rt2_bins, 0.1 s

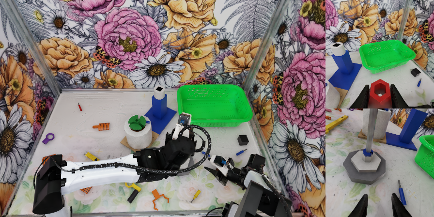R 220 -258 75, 57 73 -36, 82 -52 24, 36. L 259 -147 285, 89 -38 -25, -38 -92 5, 31. Camera -145 -50 876, 65 -1 -76, -2 -100 0

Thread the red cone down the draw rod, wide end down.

0 128 128 128 128 128 128 154 128 128 128 128 128 128 255
